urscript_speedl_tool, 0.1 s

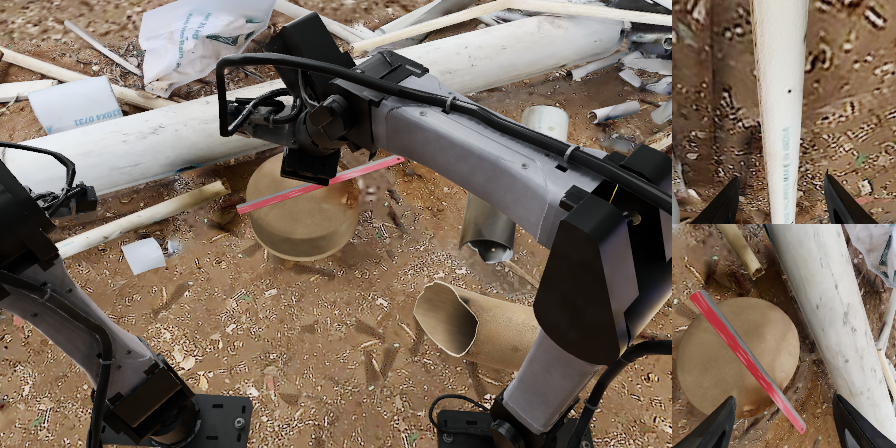R -47 509 459, -30 81 51, 16 -48 86, 68. L -460 662 384, -2 100 2, 46 3 -89, 59. Camera 699, 0 84 54, 100 0 0

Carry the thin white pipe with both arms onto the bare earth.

speedl(in_tool([-0.001, -0.004, 0.004, 0.00, 0.00, 0.00]), a=5) # right
rq_move(71) # right
speedl(in_tool([-0.004, -0.011, 0.036, -0.04, -0.01, 0.00]), a=5) # left
rq_move(91) # left
